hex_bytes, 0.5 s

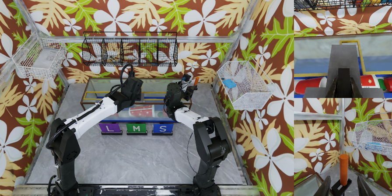R 244 613 600, 74 0 67, 67 0 -74, 43. L -80 641 584, 1 55 84, 100 4 -4, 16. Camera 895, 0 77 63, 100 0 0

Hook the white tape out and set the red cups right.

80080080080080080086E76364A5A46FB8A8846FFF
